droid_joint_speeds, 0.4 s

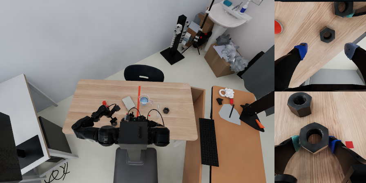R joints 28 6 -69 41 5 26 13, 217 104 16, 13 81 -57, 99 -15 0, 51. L joints -35 -66 61 105 -60 -14 61, 216 203 122, 2 -13 -99, -78 -62 6, 76. Camera -163 -38 1292, 47 3 -88, 2 -100 -2

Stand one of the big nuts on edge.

[-0.13, 0.22, 0.17, 0.49, 0.24, 0.04, -0.36, 0.89, 0.00, 0.00, 0.00, 0.00, 0.00, 0.00, 0.00, 0.19]
